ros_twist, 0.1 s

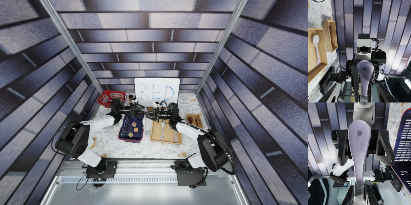R 277 -6 265, 4 100 -2, -3 -2 -100, 20. L 324 19 254, 0 -100 -2, 6 -2 100, 61. Camera -50 -58 799, 63 0 -77, -1 -100 0

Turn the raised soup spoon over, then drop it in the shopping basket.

right_twist: {linear: {x: 0.000, y: -0.005, z: 0.000}, angular: {x: 0.00, y: 0.00, z: 0.00}}
right_gripper: {position: 0.000}
left_twist: {linear: {x: -0.002, y: -0.027, z: 0.006}, angular: {x: 0.00, y: 0.00, z: 0.00}}
left_gripper: {position: 0.062}
